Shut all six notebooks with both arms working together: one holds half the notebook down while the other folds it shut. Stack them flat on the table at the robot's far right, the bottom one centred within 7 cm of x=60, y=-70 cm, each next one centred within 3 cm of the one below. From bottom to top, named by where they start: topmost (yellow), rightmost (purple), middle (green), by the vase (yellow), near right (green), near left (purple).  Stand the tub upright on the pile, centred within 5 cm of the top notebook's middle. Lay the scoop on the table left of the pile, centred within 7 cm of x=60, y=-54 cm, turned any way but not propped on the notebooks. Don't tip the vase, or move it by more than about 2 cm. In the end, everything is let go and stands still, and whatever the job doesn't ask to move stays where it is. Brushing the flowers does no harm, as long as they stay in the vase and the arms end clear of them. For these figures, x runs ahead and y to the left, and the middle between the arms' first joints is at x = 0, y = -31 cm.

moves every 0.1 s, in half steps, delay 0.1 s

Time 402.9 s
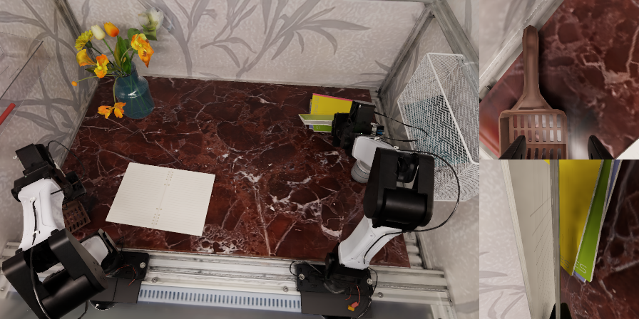C557 R585687409506560580500580440002 L381693343468590531580508560052

R553440581532540496500 L413504515507496518500
R546442569530534494500 L433500516507500514500
R546444567528534496500 L437504520507502516500
R546446567526534496500 L441506519507500516500
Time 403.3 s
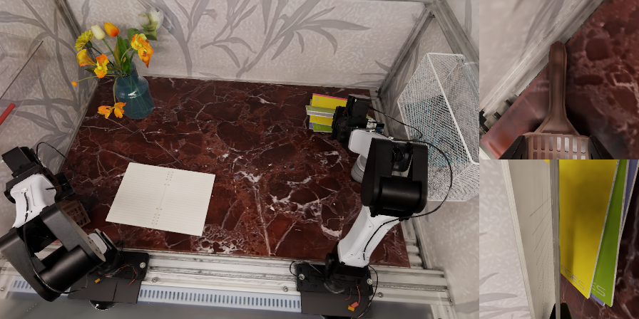C557 R589688416517558580492582443002 L370696343462588528576513563052

R546448569526534496500 L439512516505498514500
R544452562524532497500 L445512513505498514500
R539456548520528497500 L453504511505500514500
R534462540514522497500 L469496510507502512500
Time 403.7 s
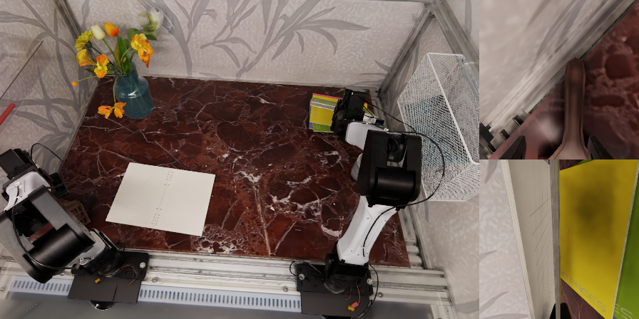C557 R592688423525556579485583446002 L363700344459587527575515565052

R530468536508518500500 L478492507506502508500
R528472532506514500500 L488492507504502506500
R526478531504514500500 L492494504
R528480526502512500500 L494494504
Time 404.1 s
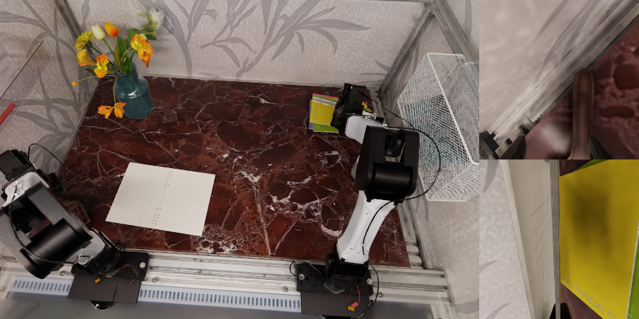C557 R594688426528558576480581445002 L361700344456585528574517565052

R528482526502512500500 L494496504
R528480526502512498500 L494496504
R525480523504510498500 L496496502
R525480519506510496500
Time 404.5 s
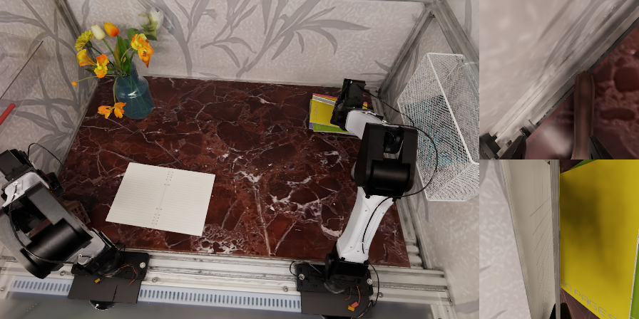C557 R594689428528562573478578442002 L360700345455585529574517565052

R525482515508510496500
R525482515508508494500
R525482515508508494500
R525482515508508494500
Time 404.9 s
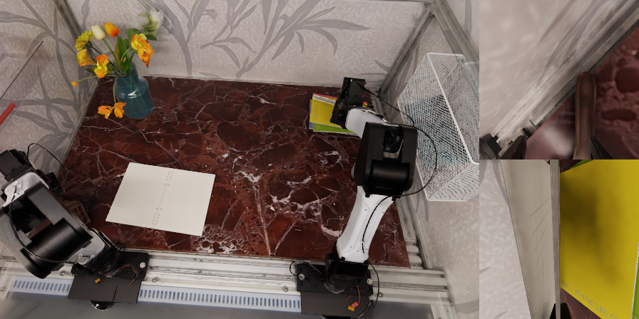C557 R594689428528563573477578442002 L360699345455585529574518565052

R521482513508508494500
R519482509508506494500
R516482507508506496500
R510484507508502498500
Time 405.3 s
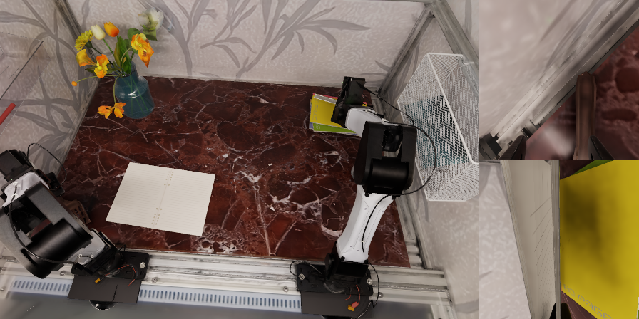C557 R596689429531562572477578443002 L360699345455585529574518565052

R504486508506500498500
R498488508
R496492506
R494494504
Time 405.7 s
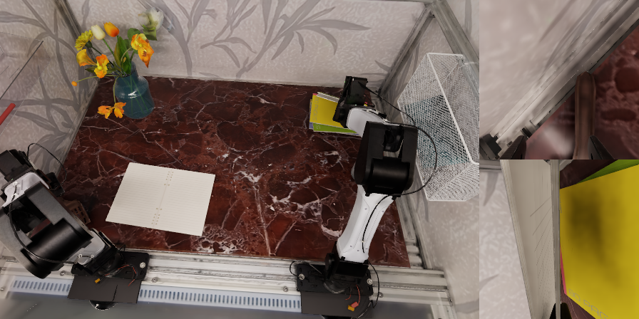C557 R597687429533560573477580445002 L360699345455585529574517565052

R494496502
R496498500
hold
R498508500
R498516500
R498522500
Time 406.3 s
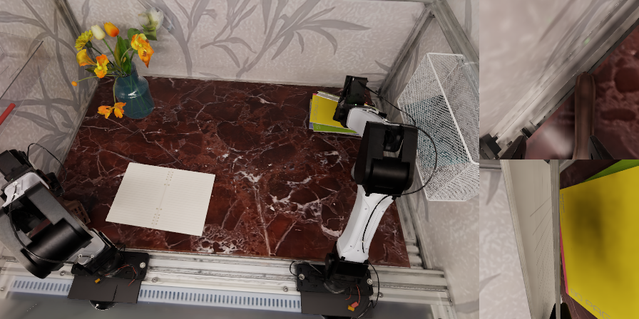C557 R597687430533559574477581445002 L360699345455585529574517565052

R498530498
R495536490
R493540482
R488554471
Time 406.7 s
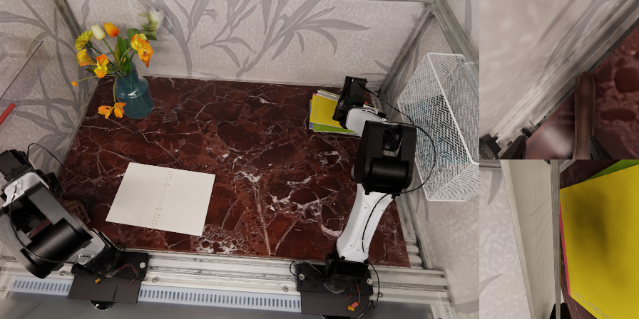C557 R598688431533558575477582447002 L360699345455585529574517565052

R486564465
R486568465
R484578461492500502500
R482586459488500503500
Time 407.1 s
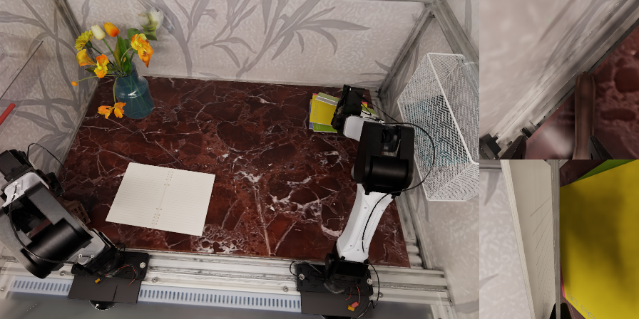C557 R597692429533554577478584451002 L360699345455585529574517565052

R481594457484500503500
R482594459480500505500
R484596459478498507500
R481588457472498508525
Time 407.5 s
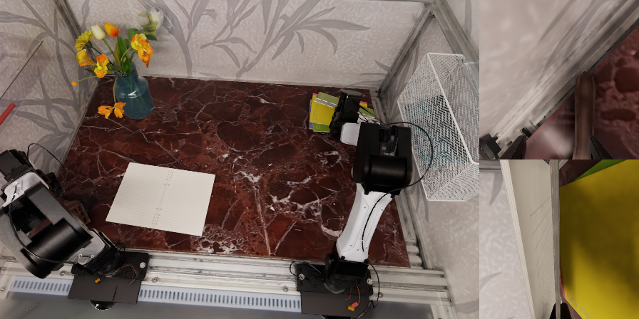C557 R597693429535549580479587455002 L360699345455585529574517565052

R481580451469498510525
R477568445467498512515
R473550444469498514500
R471530444465498516500
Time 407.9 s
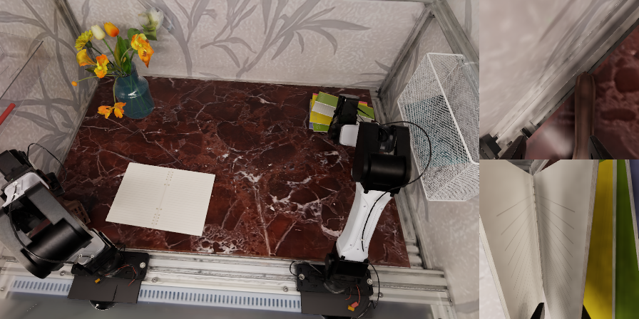C557 R596699426534556575478583448026 L360699345455585529574517565052

R471506446463498518500
R475480457467498518500
R480460471477498515500
R482466473479498513500
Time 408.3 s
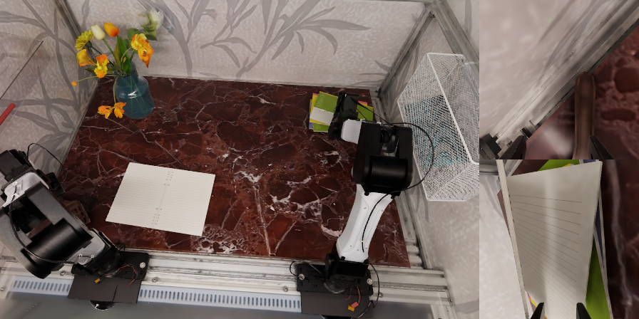C557 R595700422531567567475574438026 L360699345455585529574517565052

R482484467479500511500
R484494465479500511500
R486494467481500511500
R486488471485500511500
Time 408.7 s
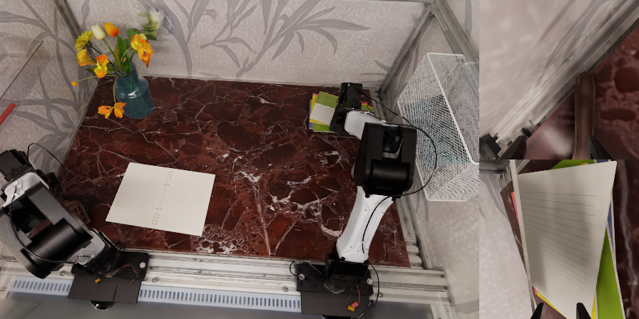C557 R594696422529571564473570434026 L360699345455585529574517565052

R488480475486500509500
R488482475488500509500
R488486475490500509500
R490494473490500509500
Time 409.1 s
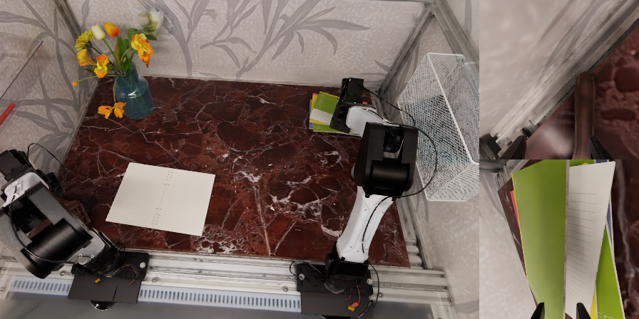C557 R594694422528574561472567432026 L360699345455585529574517565052

R490498473490502507500
R490498475492502506500
R491496477492502506500
R493496480494500506500
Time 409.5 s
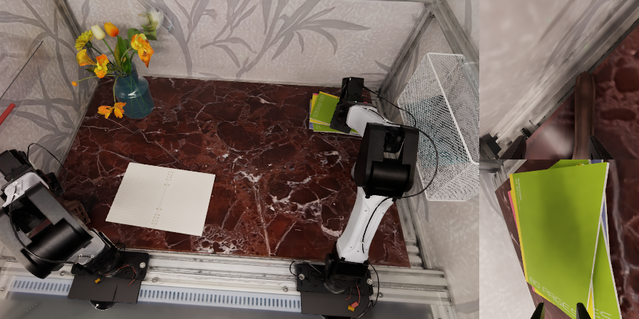C557 R593693420527575560471566430026 L360699345455585529574517565052

R493500484496500504500
R495506490
R498510492
R500512494
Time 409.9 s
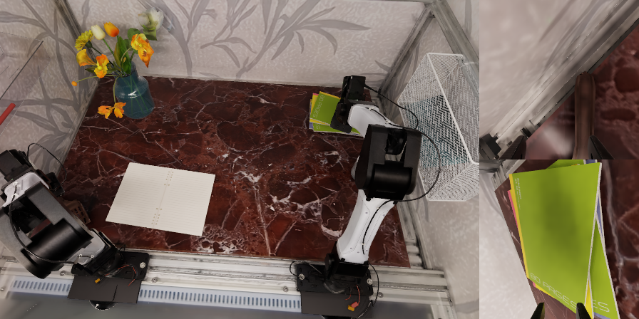C557 R593692419526576559470565430026 L360699345455585529574517565052

R500512494
R500510496
R500506498
hold
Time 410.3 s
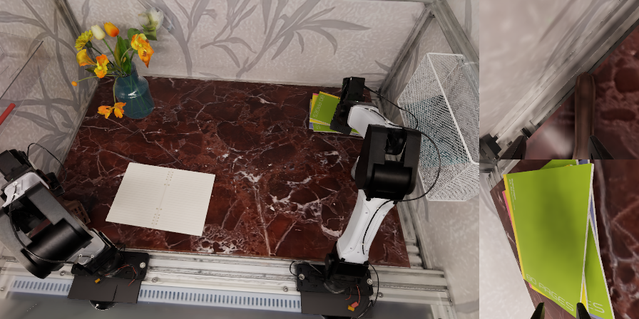C557 R592693418526577558470564429026 L360699345455585529574517565052

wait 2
L513516513500504500500
L523526525500506500500
L528534528500506500500
L523548517
L512554499
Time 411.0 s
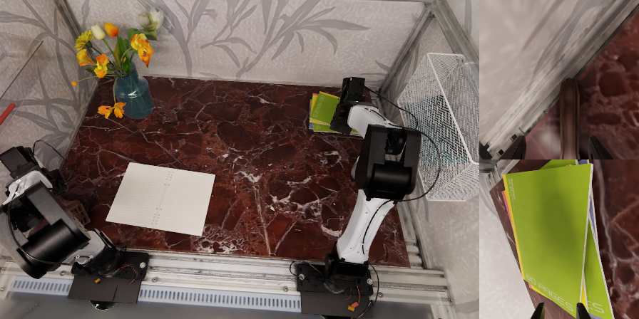C557 R592693418526577558470564429026 L362700349456584532577517562052

L506550494
L504542496
L502530496
L502528496
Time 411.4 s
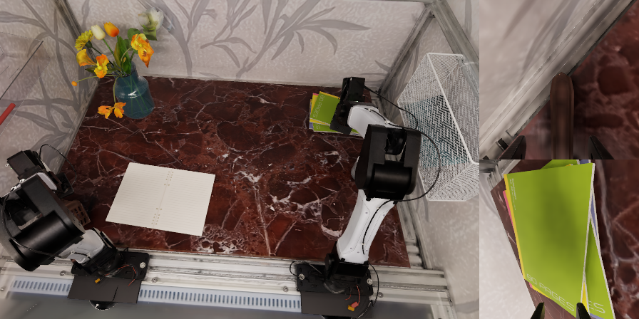C557 R593693418526577559470564429027 L363706349457584532577516562052

L506530496
L508536494
L508536492
L508530492
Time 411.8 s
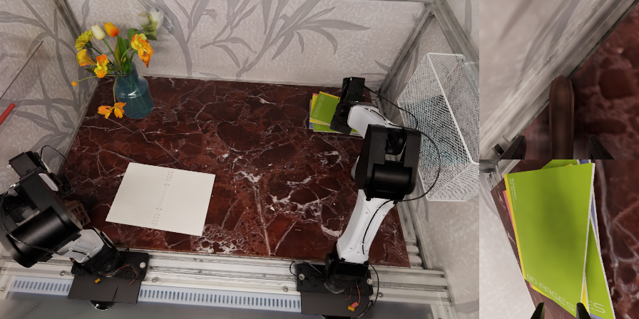C557 R593693418526577559470564429027 L362707349456584532577516562052

L508522492
L508522492496498500491
L509522489496498498491
L509524489496498498473
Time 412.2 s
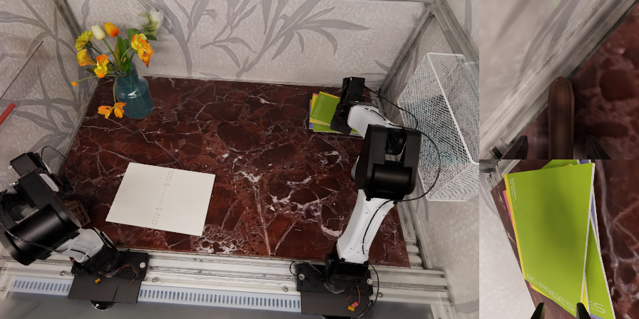C557 R593693418526577559470564429027 L362708350456583533577516562046

L510522491496498498478
L504514496498498500474
L502508498500500500485
L502508498498500500486
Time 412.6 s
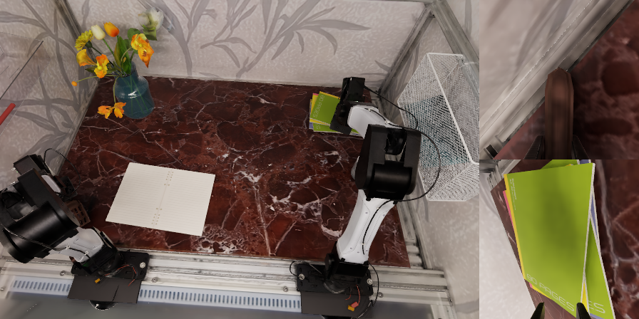C557 R593693418526577559470564429027 L363710349456584531576517562022

L504508496498500498486
L504508496498500498486
L504508496
L504508496
L504508496
L504506496
L504506496
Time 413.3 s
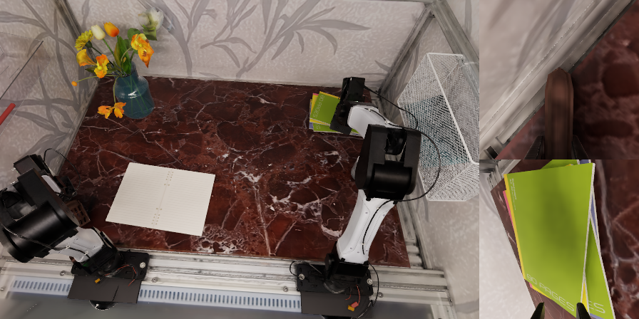C557 R593693418526577559470564429027 L363710349455584532576517562022

L506506496
L506506496
L506506496
L506506496
L506506496
L506506496
L506506496
L506506496
L508462498
L510416501498504498490
L531412522496518500490
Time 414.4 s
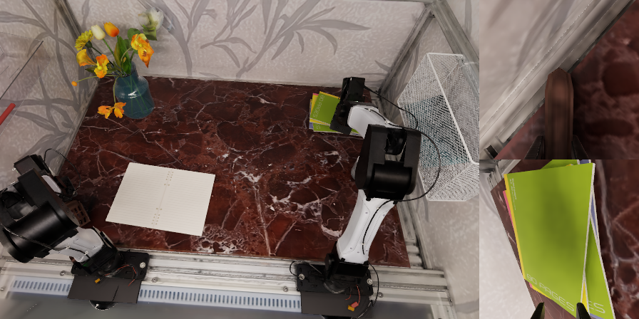C557 R593693418526577559470564429027 L364710348457585530577517562022

L541414552500532506490
L539450542498530504490
L544472537494534504490
L545468549498538508490
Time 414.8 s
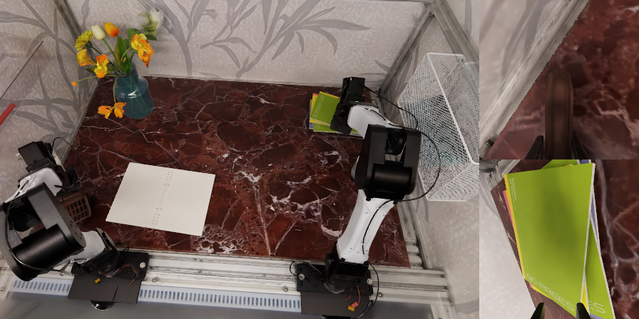C557 R593693418526577559470564429027 L371702353461586534584518551022

L533462550503532510490
L535458558505536510490
L538456566507540510490
L527456558507532510490
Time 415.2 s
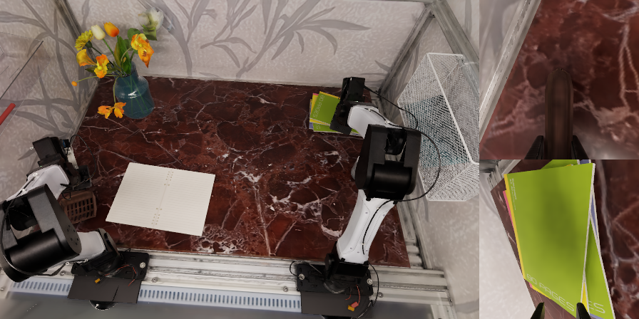C557 R593693418526577559470564429027 L379703358467587537592520535022

L538460562507536510490
L544460566506540508490
L537460558506534508490
L544458564506538508490
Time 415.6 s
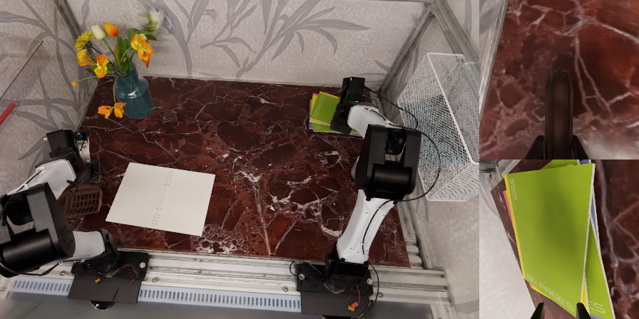C557 R593693418526577559470564429027 L387702364472587541596523517022

L552458565506540506490
L546460559506536506490
L552458561508538504490
L558456561508540504490
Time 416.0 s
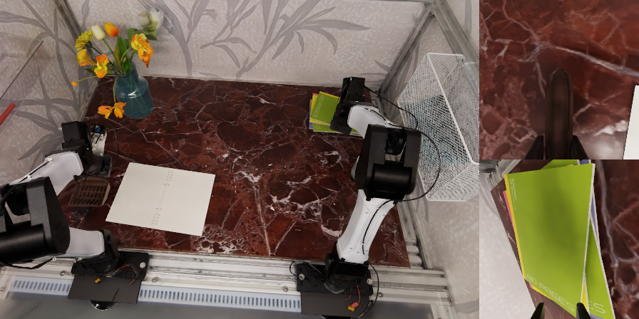C557 R593693418526577559470564429027 L395701370478587544597525499022

L551458557508536504490
L558456561508538502490
L564458560508540502490
L559458557508538500490
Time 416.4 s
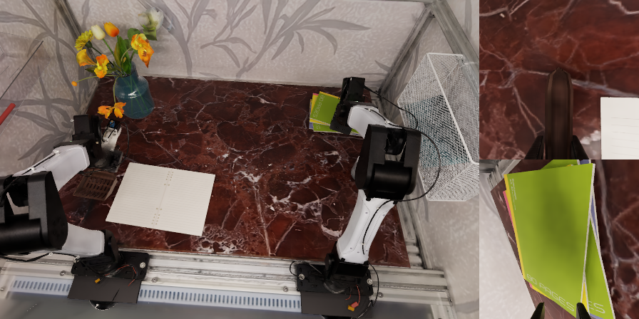C557 R593693418526577559470564429027 L403699376485588546595526482022

L568458558508540500490
L572456558508540500490
L567458556508538500490
L575458556508540498490
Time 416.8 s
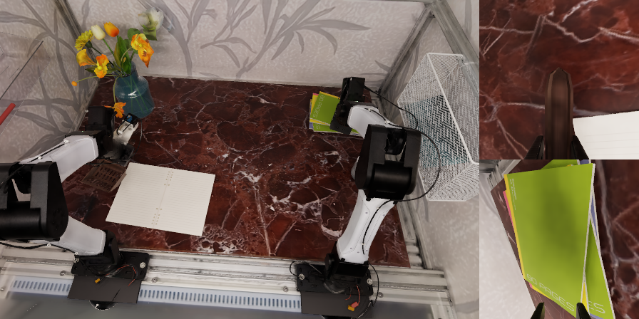C557 R593693418526577559470564429027 L413698382494588547590526464022

L577458554508540498490
L575458552508538498490
L581458549508540496490
L583460549508540496490
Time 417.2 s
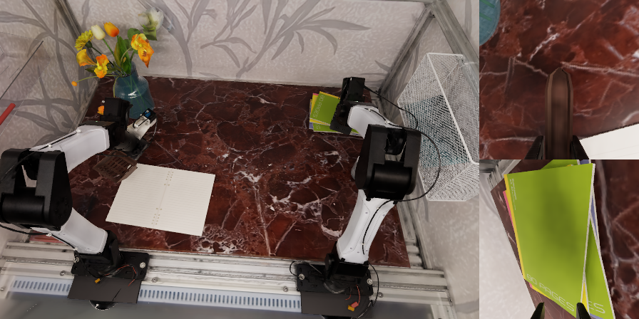C557 R593693418526577559470564429027 L424697388502588547582525448022

L583462545506538496490
L589462545506540494490
L591462543506540494490
L593462541508540492490
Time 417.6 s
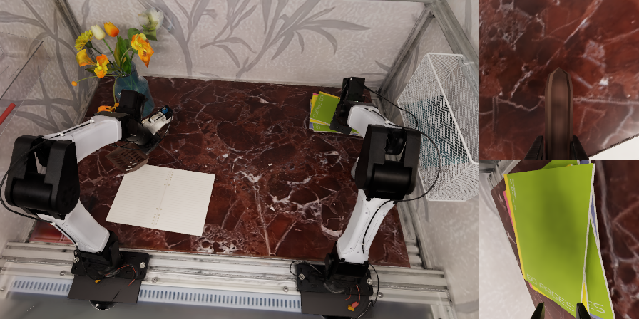C557 R593693418526577559470564429027 L436696393511589544571524434022

L596464538508540492490
L598466534506540492490
L600466536506540492490
L602466532505540490490
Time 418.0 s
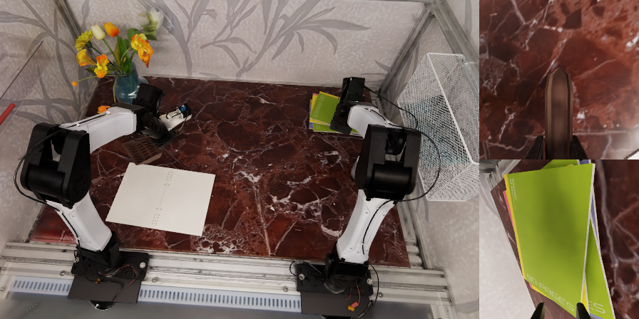C557 R593693418526577559470564429027 L449696397520589541559523422022

L602468526505540490490
L603470522503540490490
L575470518503530490490
L577472516503530490490
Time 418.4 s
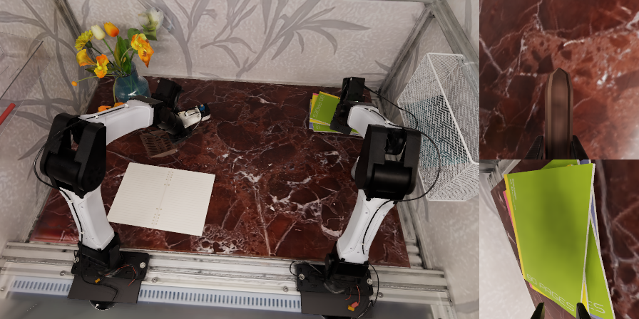C557 R593693418526577559470564429027 L463697400528589536544521413022

L581474511503532488490
L599474516503536488490
L585472511505532488490
L585474507503532488490
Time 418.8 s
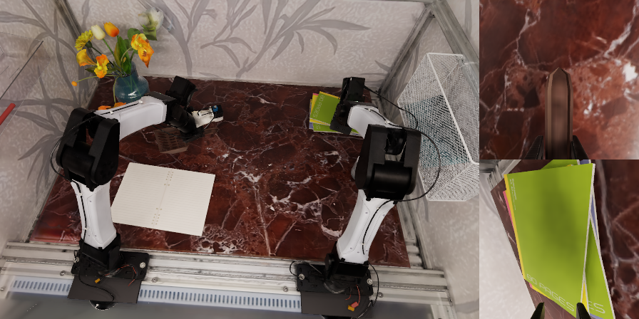C557 R593693418526577559470564429027 L474698402534589530533519407022

L584476503503532488490
L601478508503536486490
L582476503503530488490
L584480499501530486490
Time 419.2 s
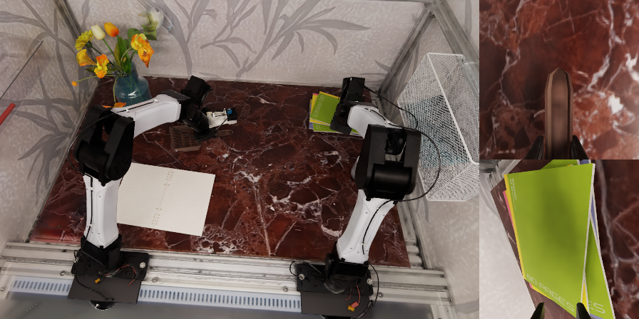C557 R593693418526577559470564429027 L485700402540588525520518404022

L586480499501530486490
L598484502501534486490
L580482499501528488490
L564494494501524488490
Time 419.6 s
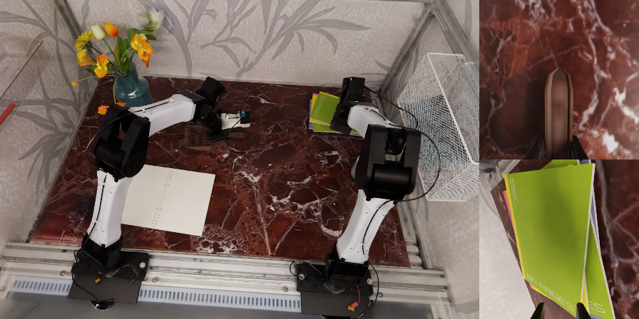C557 R593693418526577559470564429027 L497703402545587519509517402022

L548500497501520488490
L544504501501518488490
L545500509503516488490
L543490512505514486490
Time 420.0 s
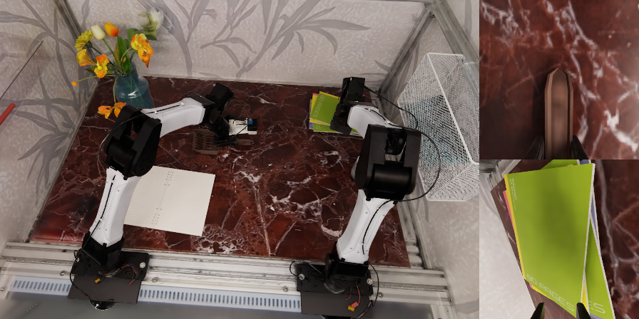C557 R593693418526577559470564429027 L502709400546588512501513401022

L545480511507514486490
L539472512507512486490
L533478510507510488490
L526484506505508488490
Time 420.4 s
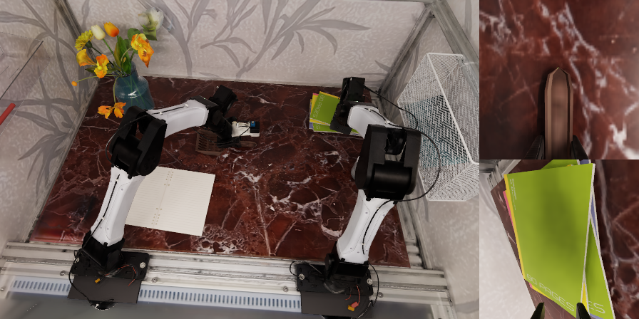C557 R593693418526577559470564429027 L504711401547587512499514401022

L524488507505508488490
L522492505503508490490
L520496501501508490490
L518498499500508492490
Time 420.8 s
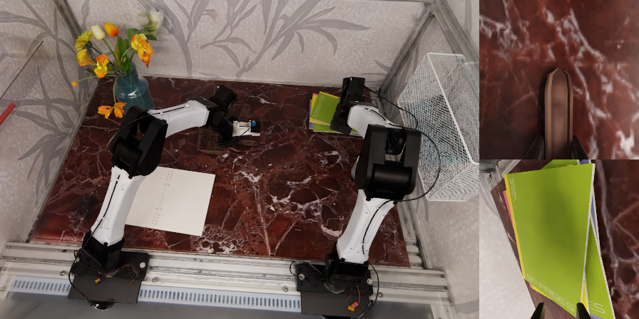C557 R593693418526577559470564429027 L505711402549586513498516401022

L516498497500506492490
L516498495500506492490
L516500493498506494490
L514500493498506494490
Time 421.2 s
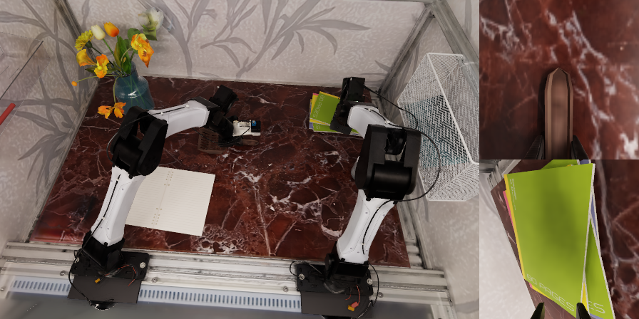C557 R593693418526577559470564429027 L506711402549586514498517401022

L514498493498506494490
L514498493498506494490
L512500493498506494490
L510500495498504496490
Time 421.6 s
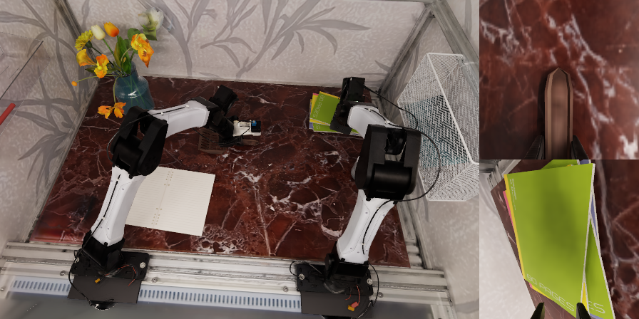C557 R593693418526577559470564429027 L506711402551585514497517402022

L508500496
L504500496
L502502496
hold
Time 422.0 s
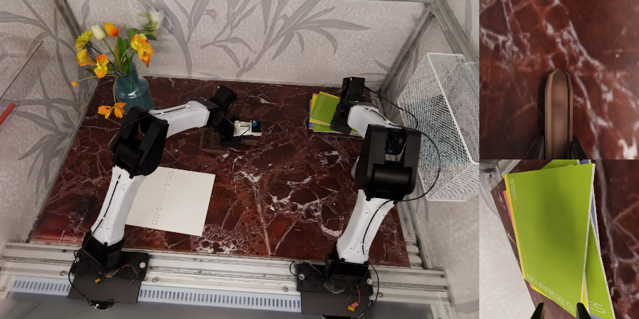C557 R593693418526577559470564429027 L507711402552584513496517402022

hold
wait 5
L500500498498500500518
L500498498498500500518
L498490498500500500536
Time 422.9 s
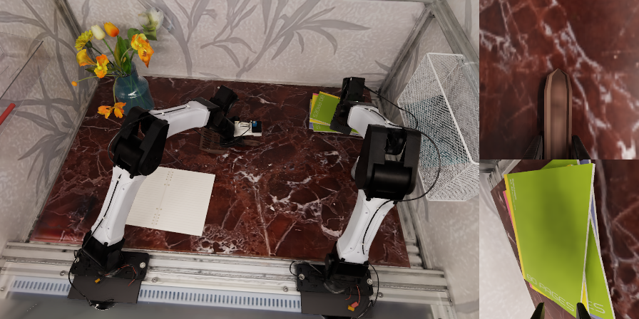C557 R593693418526577559470564429027 L508711401553584511495516401032

L500500500500500500523
L500500500500500500513
hold
L494502504
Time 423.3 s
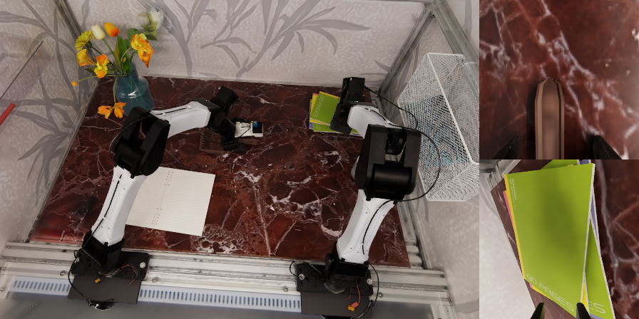C557 R593693418526577559470564429027 L509711400556583509494514401061

L492500506
L492500508504498504500
L490500509504496506500
L491500511504496506500
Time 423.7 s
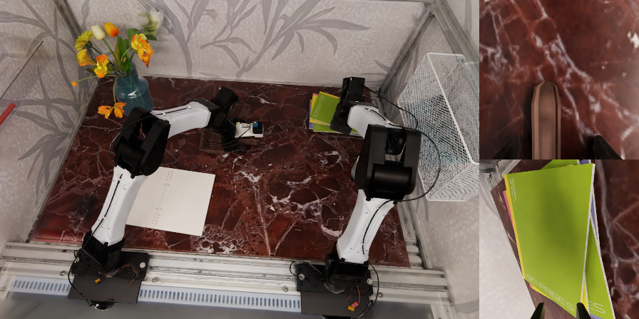C557 R593693418526577559470564429027 L509711400556582508494513401061

L491500511504496506500
R477486485498490498500 L491490511504496506500
R454474471494480496500 L490480509504496504500
R450468467494478496500 L490478509504498504500
R440460461496474496505 L493462510
R435462458498470496505 L493446510
